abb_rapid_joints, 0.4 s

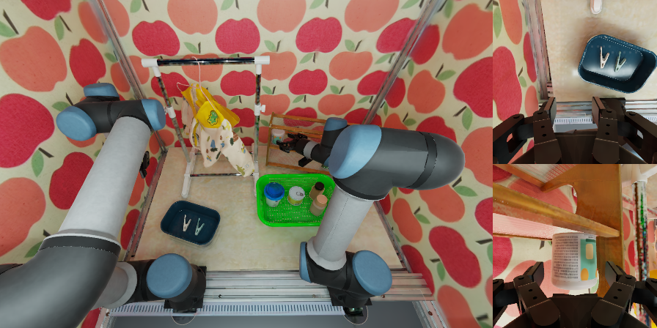R joints -194 -75 108 -8 42 -20, 604 -122 208, 76 58 -29, -61 79 0, 73. L joints -176 -105 104 -74 -89 4, 301 463 332, -26 0 -97, 0 -100 0, 44. Camera -137 63 893, 65 1 -76, -1 -100 -2
T_ROB_R: MoveAbsJ [-193.5,-74.5,108.2,-8.1,42.0,-19.7], vmax, fine, tool0;
T_ROB_R: g_MoveTo 73.0;
T_ROB_L: MoveAbsJ [-176.1,-105.4,104.2,-73.7,-89.1,3.9], vmax, fine, tool0;
T_ROB_L: g_MoveTo 43.8;

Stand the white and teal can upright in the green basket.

T_ROB_R: MoveAbsJ [-189.8,-71.0,103.3,-8.5,45.7,-17.3], vmax, fine, tool0;
T_ROB_R: g_MoveTo 73.4;
T_ROB_L: g_MoveTo 44.0;
